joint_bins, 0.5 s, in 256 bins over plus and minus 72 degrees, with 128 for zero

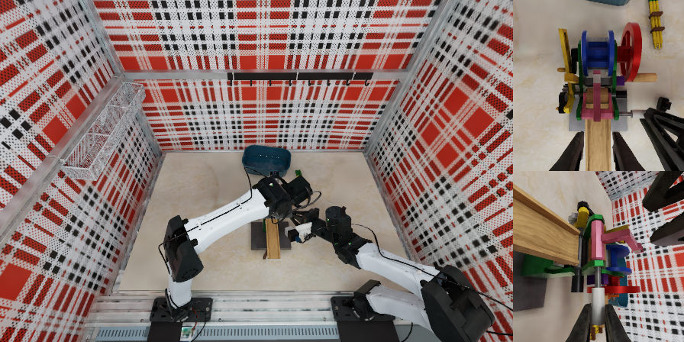R joints 31 65 22 22 -17 -75, 276 -83 156, 60 71 -37, 50 2 86, 12. L joints -58 108 107 -74 -25 -56, 270 -7 218, 48 2 -88, 2 -100 -1, 27. Camera -125 52 895, 64 0 -77, -1 -100 0

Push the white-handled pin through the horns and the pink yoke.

133 132 130 130 133 130 1 128 128 128 128 128 128 77
